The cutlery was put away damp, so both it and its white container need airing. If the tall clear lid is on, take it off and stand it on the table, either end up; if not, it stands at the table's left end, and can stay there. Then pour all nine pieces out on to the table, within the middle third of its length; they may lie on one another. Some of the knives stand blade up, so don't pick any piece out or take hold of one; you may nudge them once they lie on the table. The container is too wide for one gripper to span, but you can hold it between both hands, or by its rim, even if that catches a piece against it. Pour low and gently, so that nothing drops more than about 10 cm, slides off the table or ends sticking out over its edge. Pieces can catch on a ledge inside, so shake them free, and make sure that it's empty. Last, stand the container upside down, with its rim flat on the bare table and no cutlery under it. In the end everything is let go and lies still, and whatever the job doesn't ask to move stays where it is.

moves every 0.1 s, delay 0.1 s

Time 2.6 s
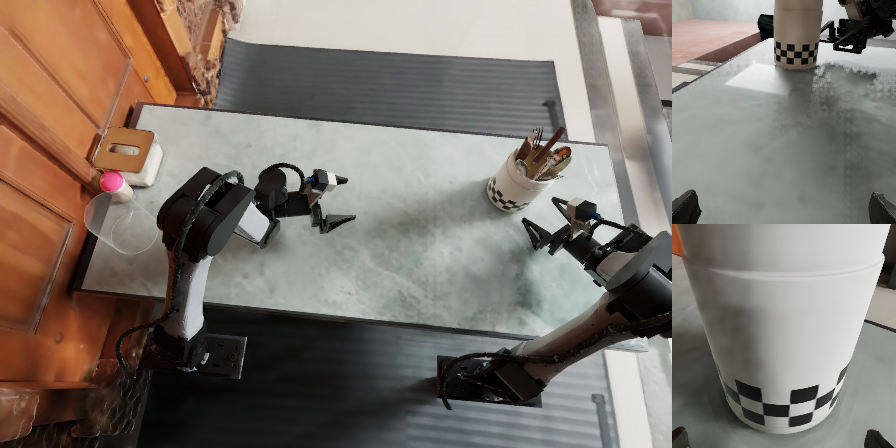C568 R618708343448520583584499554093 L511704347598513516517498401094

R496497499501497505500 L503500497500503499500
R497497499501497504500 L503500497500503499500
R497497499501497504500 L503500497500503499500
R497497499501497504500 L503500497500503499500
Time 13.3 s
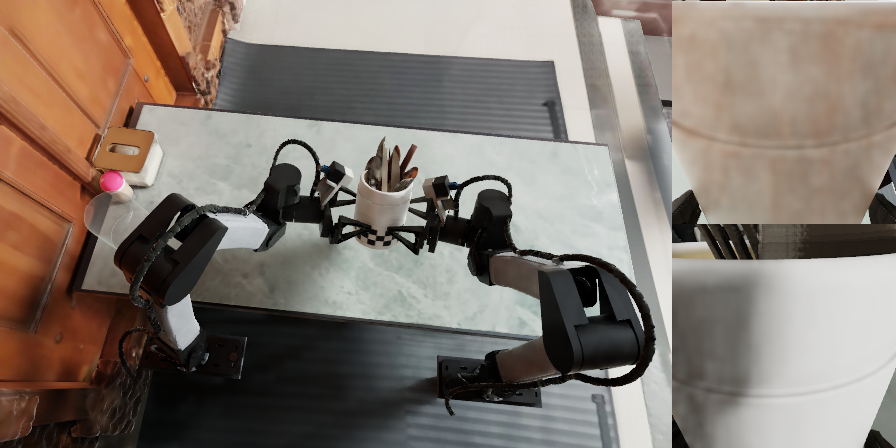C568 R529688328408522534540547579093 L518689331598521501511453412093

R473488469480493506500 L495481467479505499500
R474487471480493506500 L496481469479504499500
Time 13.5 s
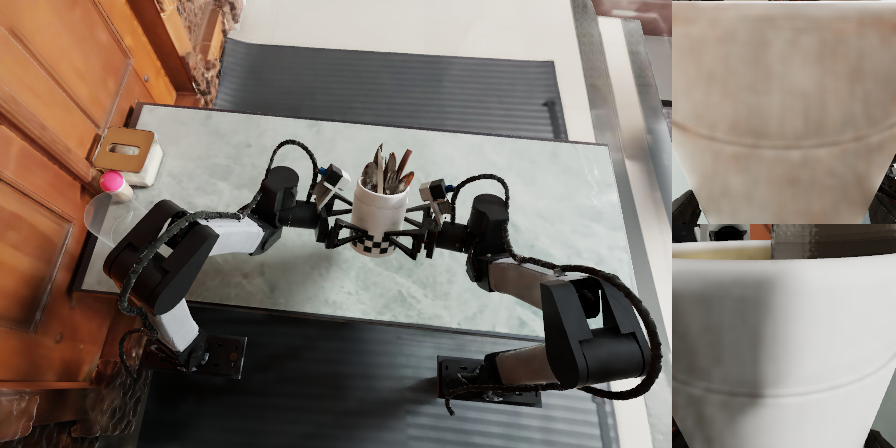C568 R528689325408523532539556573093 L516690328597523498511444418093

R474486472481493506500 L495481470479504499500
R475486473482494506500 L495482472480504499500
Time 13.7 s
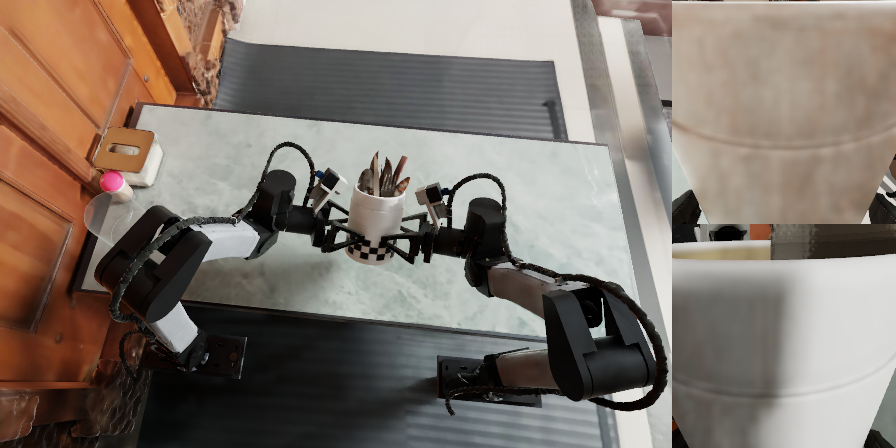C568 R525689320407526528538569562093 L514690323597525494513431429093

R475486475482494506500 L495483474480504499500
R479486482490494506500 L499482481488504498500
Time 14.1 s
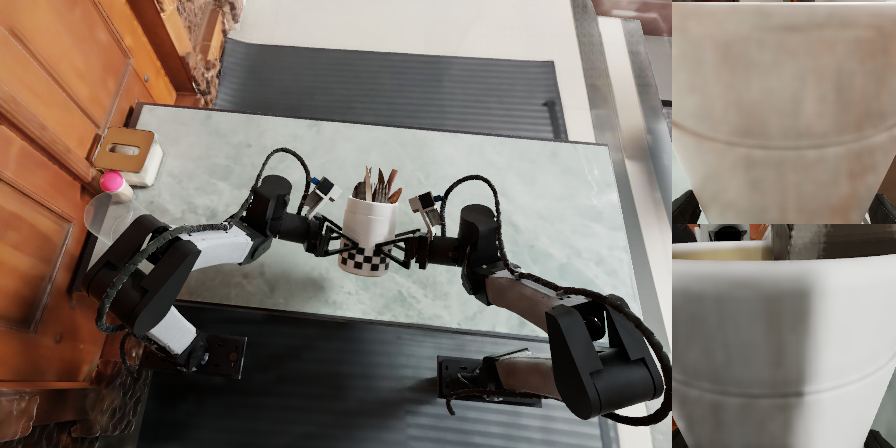C568 R522690314407528522535583543093 L511691317596526487515416447093

R480487485494494506500 L499484484491503498500
R482484489499494505500 L501482489496503497500
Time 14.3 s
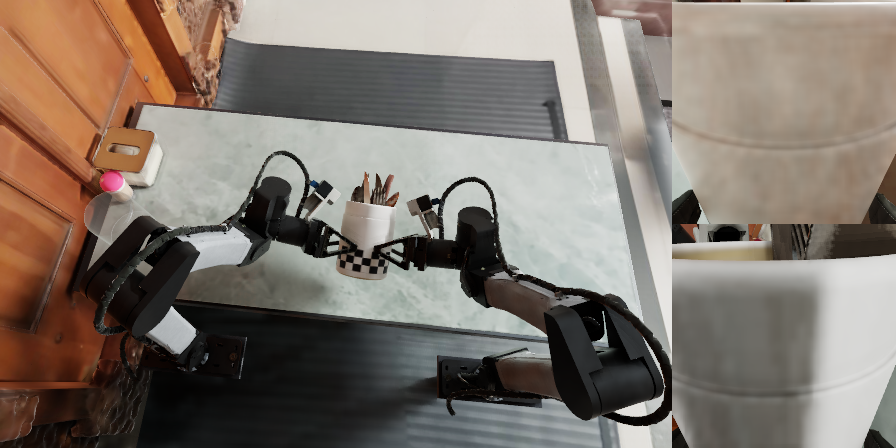C568 R522690313406529520535586538093 L510692315595526485517413453093

R483484492501494505500 L503481491498503496500
R483484493502494505500 L503482492499502496500
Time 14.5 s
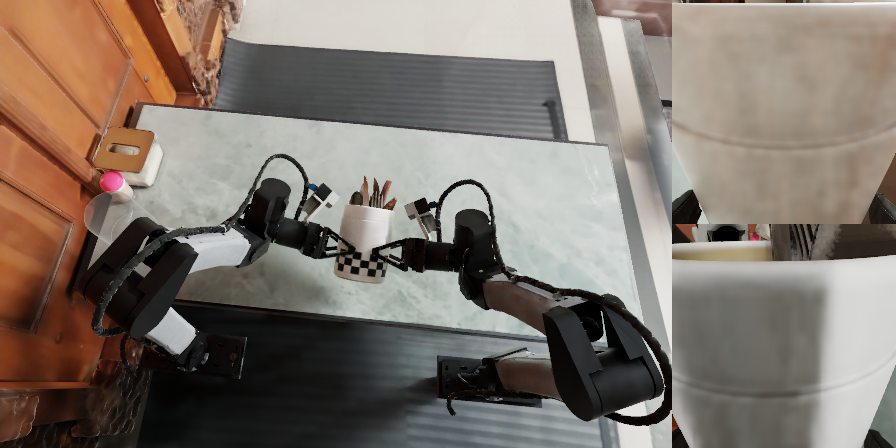C568 R521691311406529518534589530093 L509693313595527483518410460093

R483485492501494505500 L502483491498502496500
R482486491500494506500 L501484490497502496500
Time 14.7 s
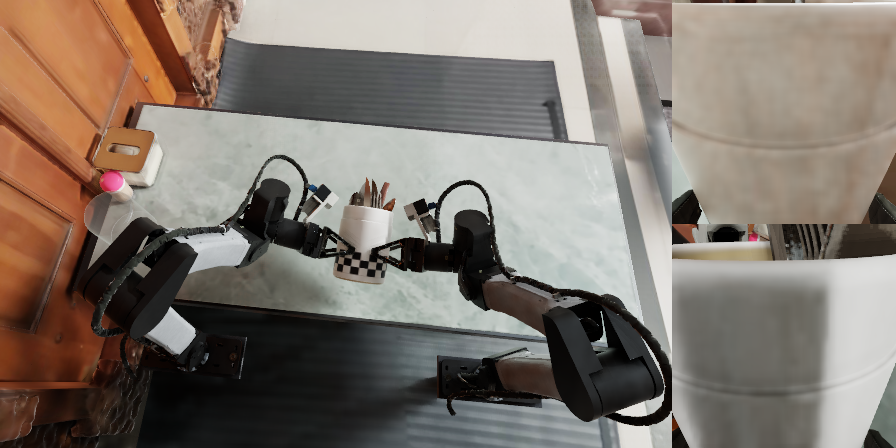C568 R520692310406530517533591526093 L508693312595527482519408465093

R483486492501494506500 L502484491498503496500
R484484494504494505500 L503483493501502496500
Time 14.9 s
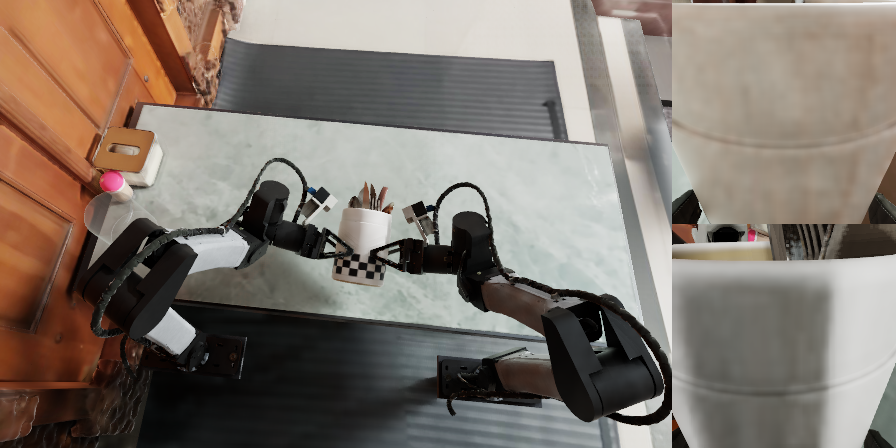C568 R520692308406530515533592520093 L508694311594526480520407470093

R485483497507494505500 L504482496504502495500
R486483498509494505500 L505481497506502495500
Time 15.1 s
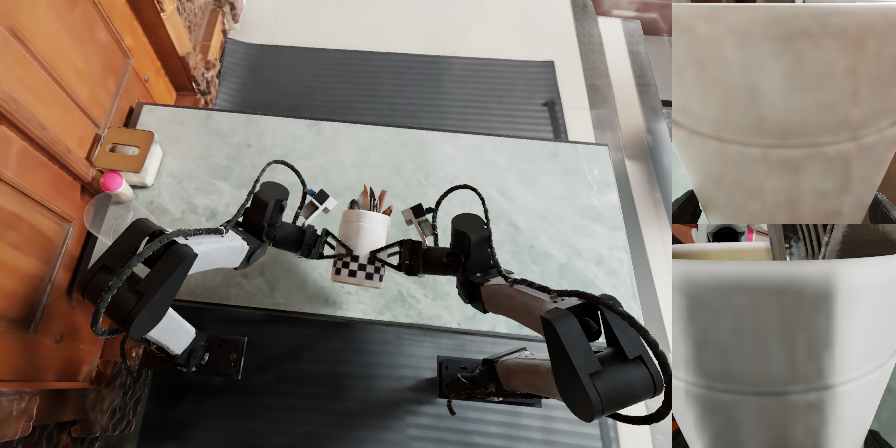C568 R519692308406530515532593517093 L507694310594526479520406473093

R486483499510494505500 L505481498507502495500
R486482499511493505500 L505481498508502494500
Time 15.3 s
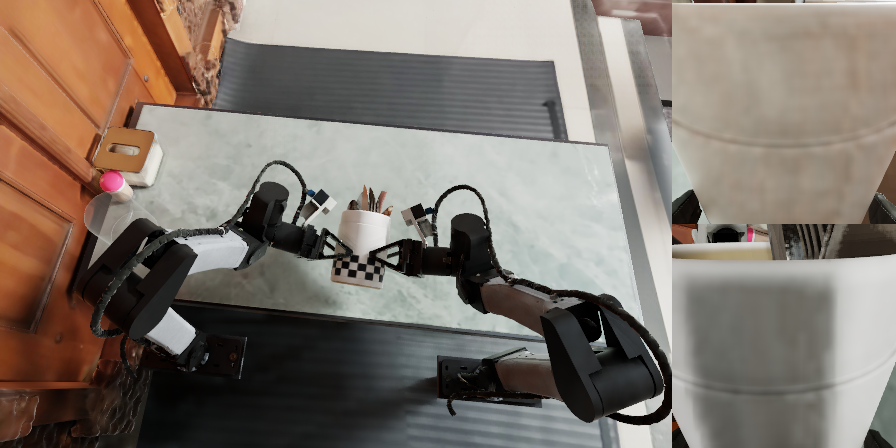C568 R519692308406530515532593516093 L507694310594526479521406474093

R486482499511493504500 L505481498508502494500
R486482499512493504500 L505481498508502494500
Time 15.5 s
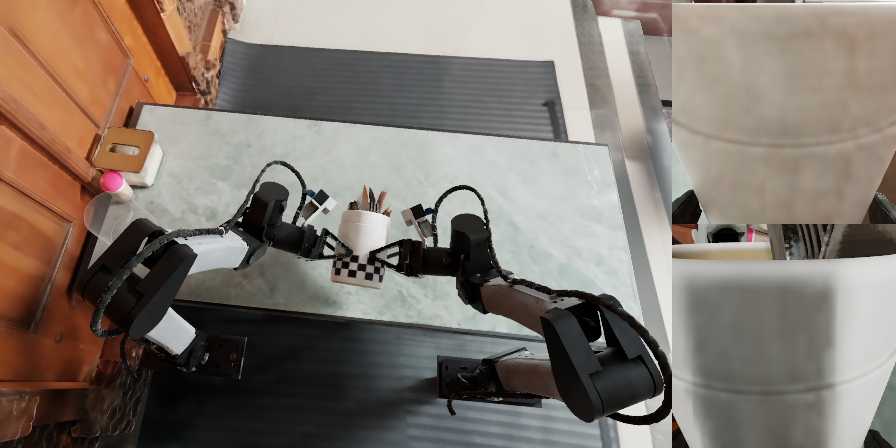C568 R519692308406530515532593516093 L507694310594526479521406475093

R486482499512493504500 L505481499508502494500
R486488498505493505500 L504487497502502496500
R485494497498494506500 L503493495495502497500
R485496497492494507500 L503495496489502499500
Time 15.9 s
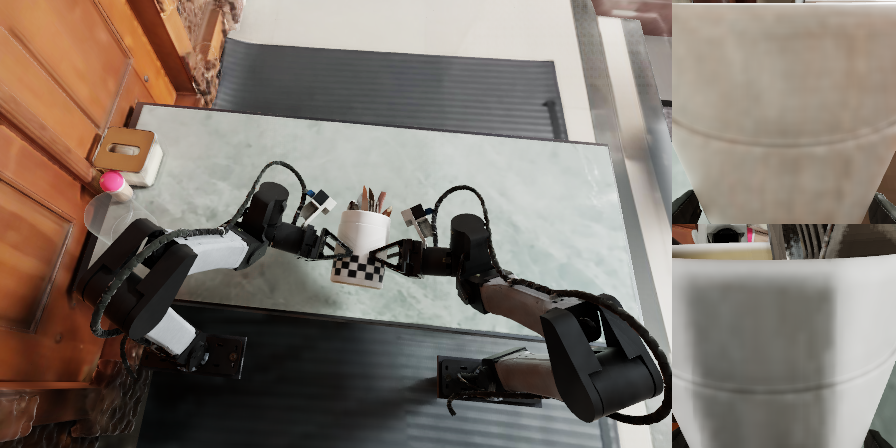C568 R519693308406530514532594514093 L507694310594526479521405476093

R486496498488494507500 L503495497485503499500
R488492501486494507500 L504491501483503499500
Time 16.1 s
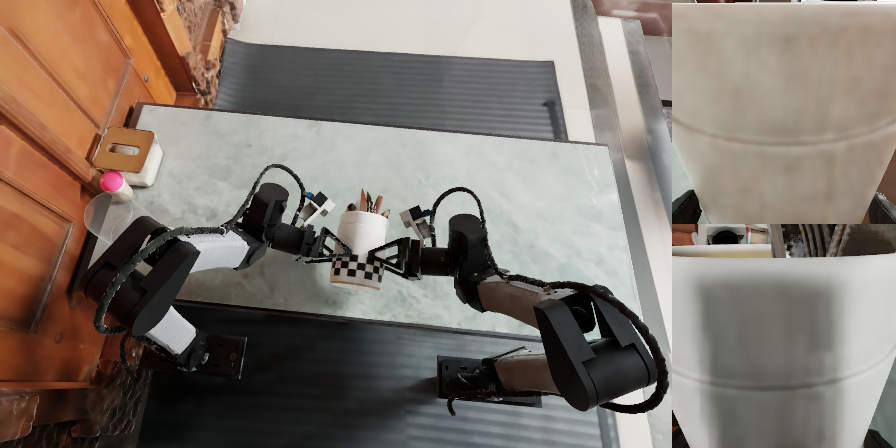C568 R519695307405530512530595505093 L507696309594527478524404485093

R489488506486494507500 L505486505483503499500
R490485513486494508500 L507483512483502499500
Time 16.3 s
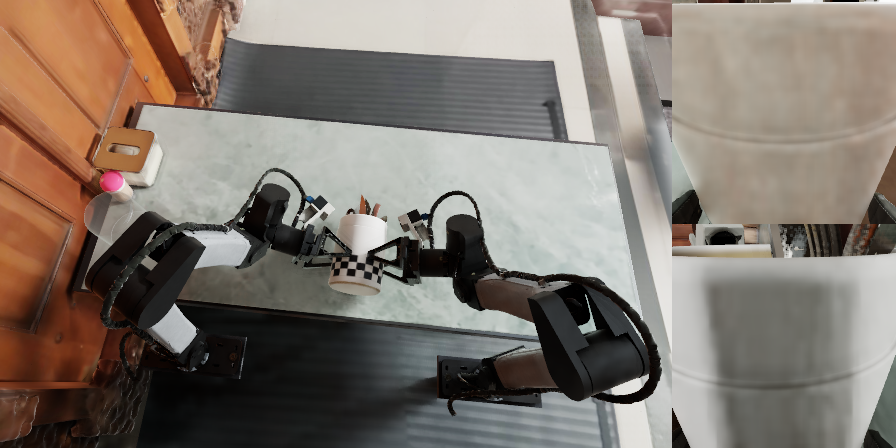C568 R518696307405530510530595497092 L506698309593527476526404493093

R491484517485495508500 L507483516482502499500
R492484514486494507500 L507482513483502499500
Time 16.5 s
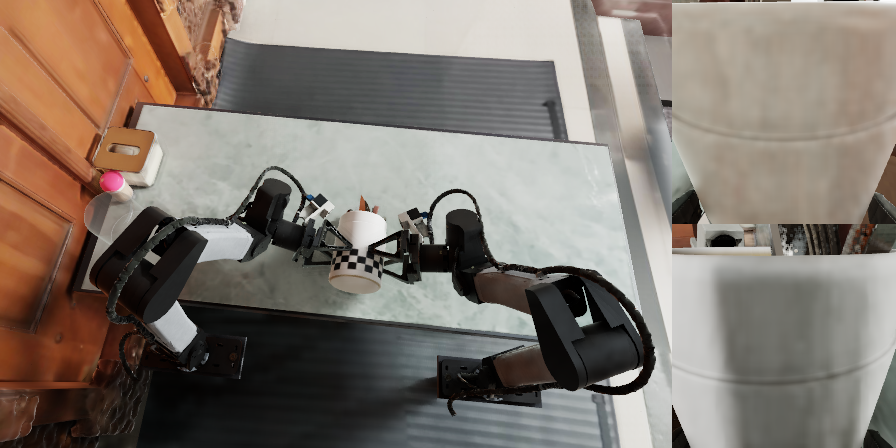C568 R519696310405529508527595484092 L507698311593526474528404506093

R491482510488493507500 L506481509485503498500
R491481507489493507500 L505480505486503498500
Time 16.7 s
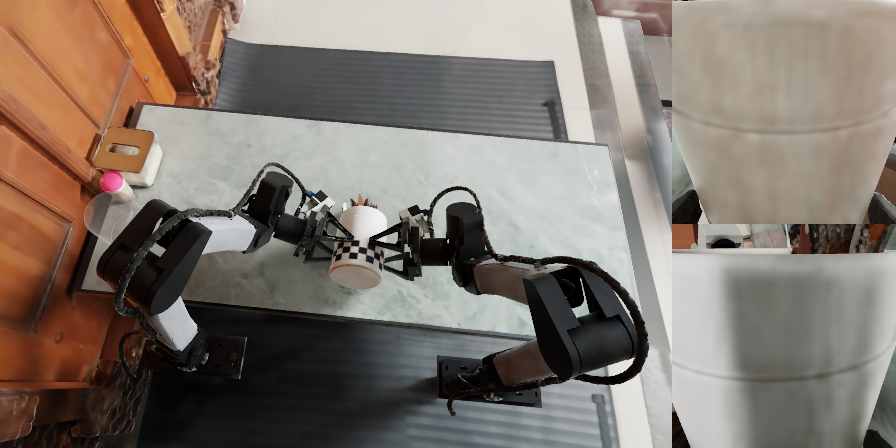C568 R519696313404529507526593473092 L507698314593525473530406516092

R491482505490494507500 L505481504486503498500
R491482505489494507500 L504481503486502499500
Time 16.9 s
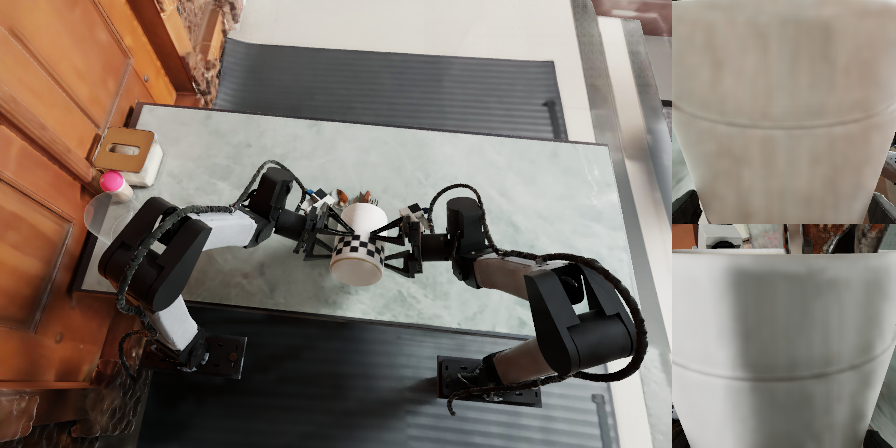C568 R519695314404528506525591468092 L507697316593524473531407521092

R492482505489494507500 L504481503485502499500
R492482506489495506500 L504480503485501500500
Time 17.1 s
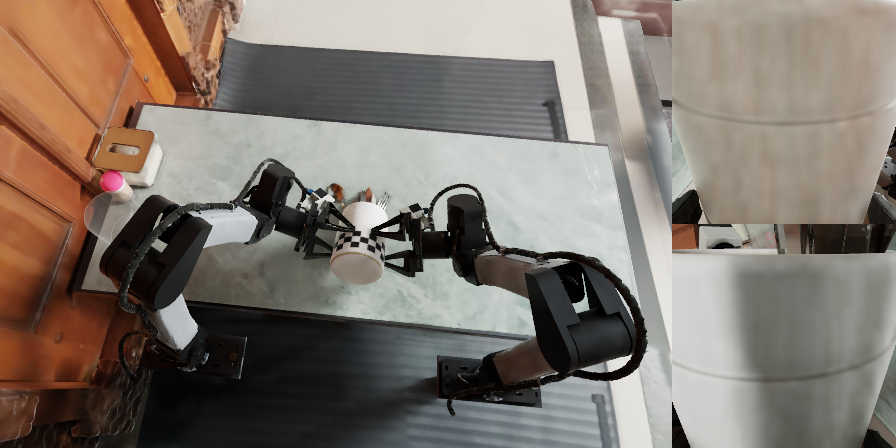C568 R520694315404527505523588459092 L507696317593524472532410530092

R492483506489496506500 L504481503485501500500
R492484506488496505500 L504482503485501500500
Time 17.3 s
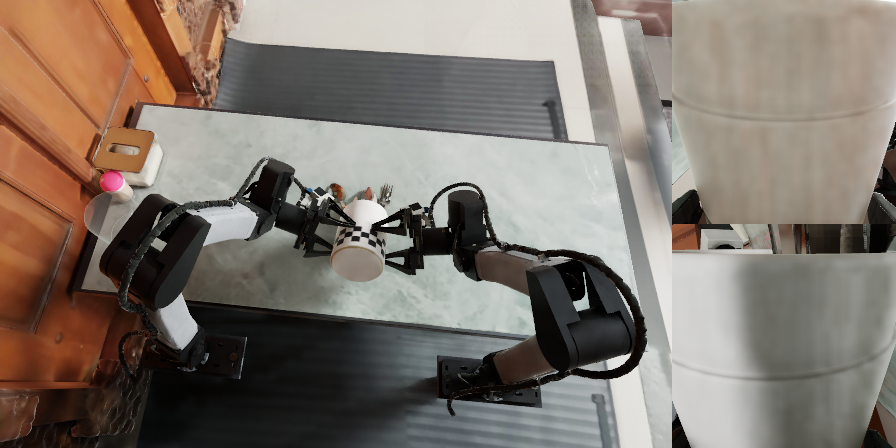C568 R520693316404526504521586453092 L508695318593523472533413536092

R492484506488496505500 L504482503485501500500
R492484506488497504500 L504482503485500501500
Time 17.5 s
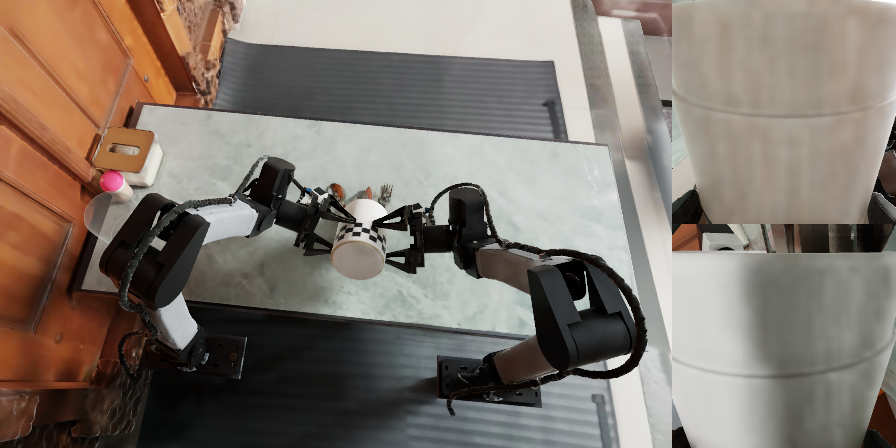C568 R520692317403526503520582447092 L508694319593523471534416543092

R492485506488498504500 L504482502485500502500
R492485506488498503500 L504482502485499502507
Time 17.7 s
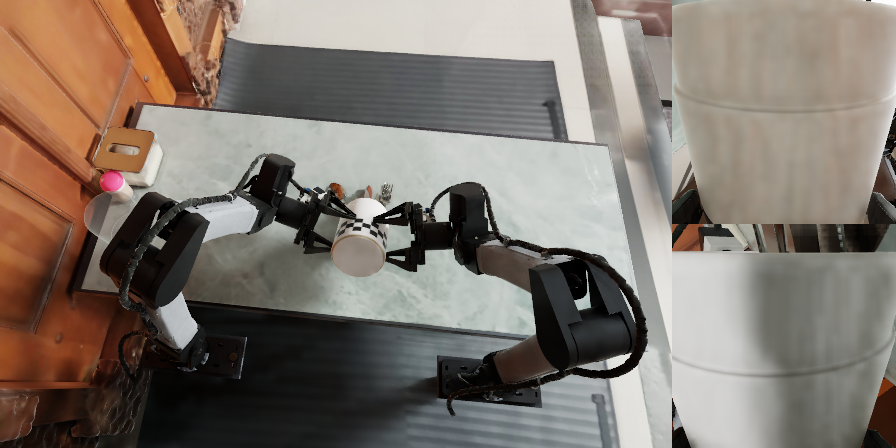C568 R520691318403525503519578440092 L508693321593523471535420549092

R492484506488499502500 L504481502485499503500
R492484507488500501500 L504481502486498503500
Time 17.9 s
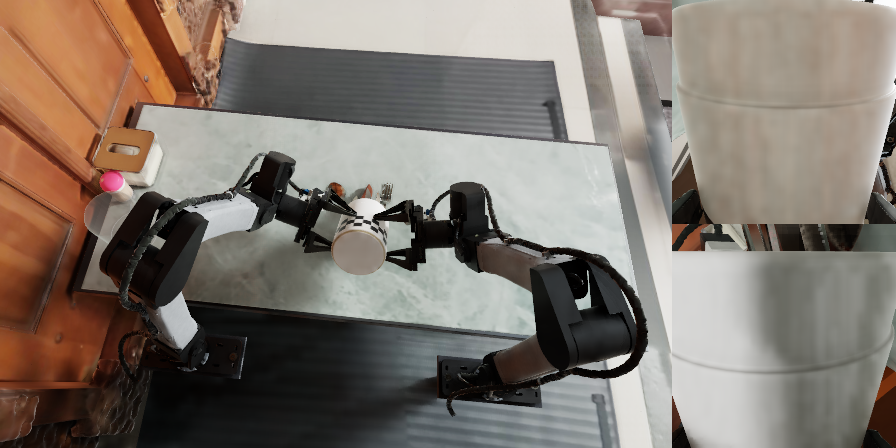C568 R520690319403525502517573434092 L508692321593523471536425556092

R492483506489500500500 L504480502486497504500
R492482506489501499500 L504479502487497505500
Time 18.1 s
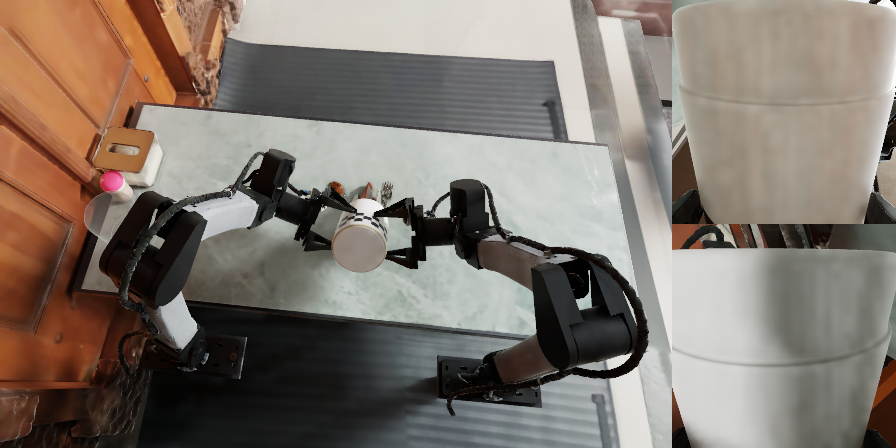C568 R520690320403526502517569430092 L508691322593524471537429560092

R492481507490502499500 L505478503489497505500
R493479509490502498500 L505475505489496507500
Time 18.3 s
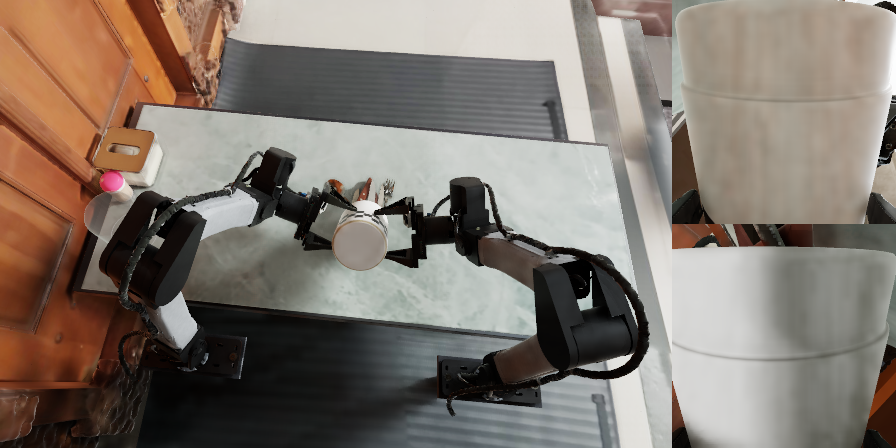C568 R520689320404527501516562424092 L508691322593524471537436567091

R492477511488502497500 L505473507488495508500
R492476514487502496500 L506471510487495509500
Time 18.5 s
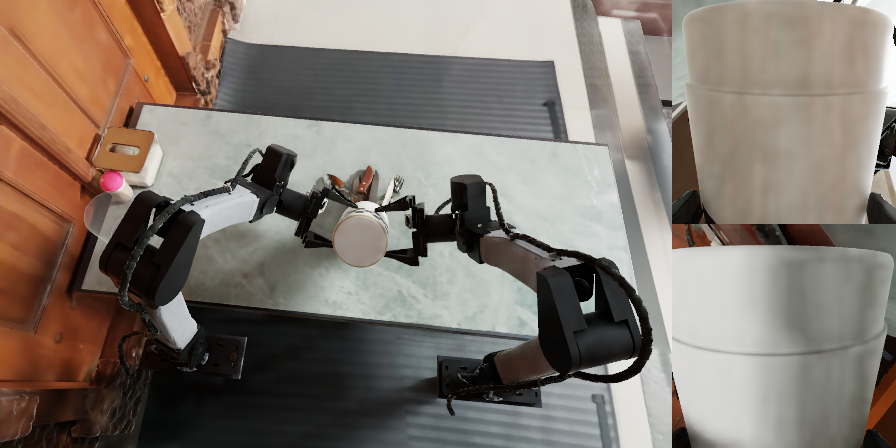C568 R521688322404529502514554417092 L508690324592526471539443573091

R492476514487502496500 L506472510486496509500
R492479513486501496500 L507473509484497510500
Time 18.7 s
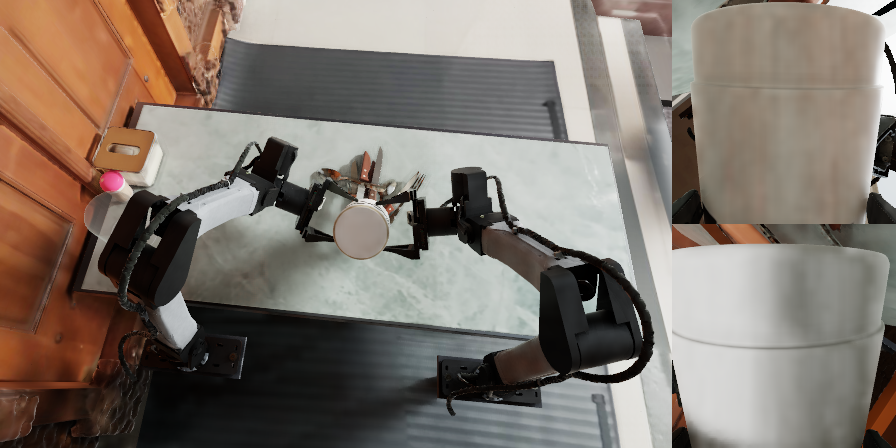C568 R521685324405531503513547413092 L508687326592529473539450578091

R492483511484500495500 L508477507483498510500
R491488511481500495500 L508482507481498510500
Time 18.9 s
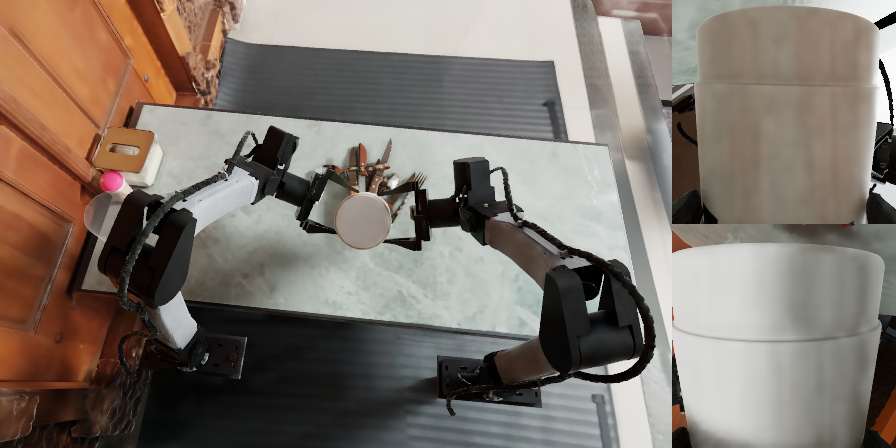C568 R522682328406533503511541410092 L509683329591533474539456581091

R490493511479499494500 L508486506479499511500
R489496511478498495500 L508488506477499512500
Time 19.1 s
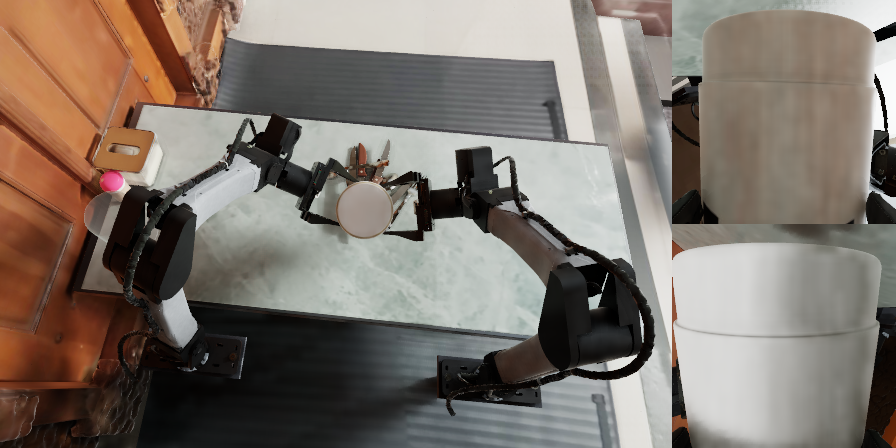C568 R523679331407536503510534406092 L509681333590535474539464585090

R489496511477497495500 L509486507477500511500
R489482513483495497500 L509473508482501508500
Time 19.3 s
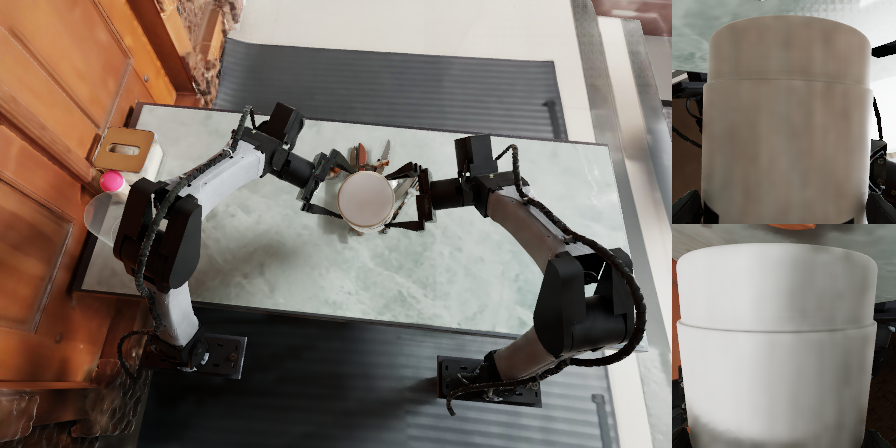C568 R523679334408539502509526404092 L509680336588538473539471587090

R489469514488494499500 L510459509486502504500
R486491489494494501507 L506480484491503500507
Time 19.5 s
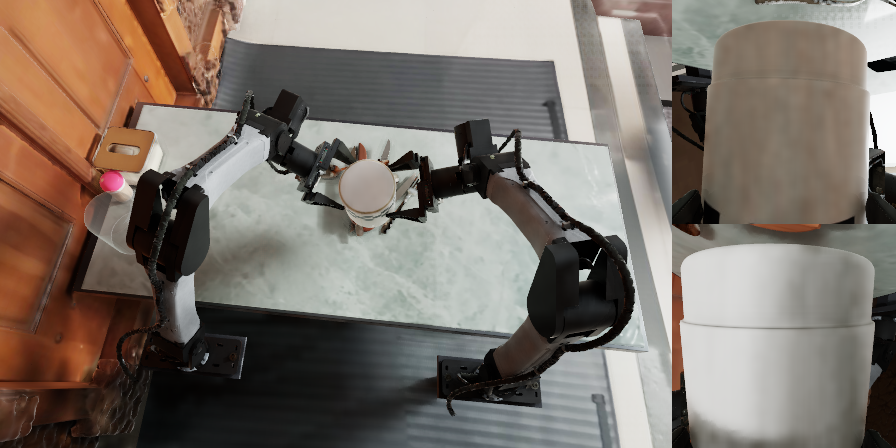C568 R524676339409542499508516402092 L510678341586542471539482590090

R482519462496493502500 L502508457492503499500
R483509473494493502500 L504498468491503499500
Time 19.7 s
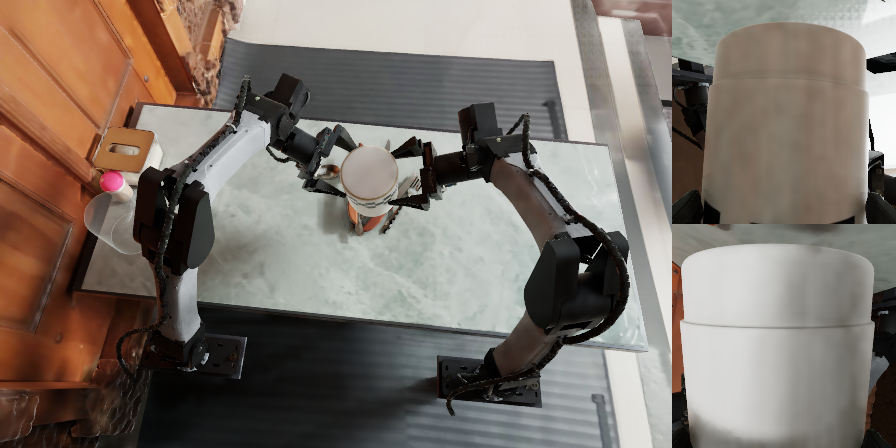C568 R524674340409542499508515401091 L510676342586543471539483590090

R487472506498494503500 L510460502495503497500
R488470508506495505500 L510460504502502493500
